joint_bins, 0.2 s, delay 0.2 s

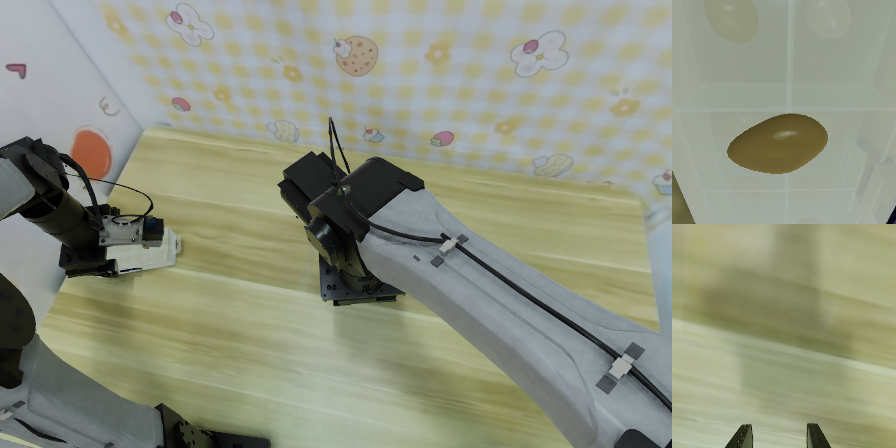R joints 47 107 87 -71 0 37, 238 18 102, -1 -1 -100, 17 -99 1, 30. L joints 37 115 77 -52 -5 110, 279 460 18, -5 8 -100, -96 -29 3, 67. Camera 101 11 615, 41 10 -91, 11 -99 -6

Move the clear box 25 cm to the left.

128 128 128 128 128 128 84 128 128 128 128 128 128 165
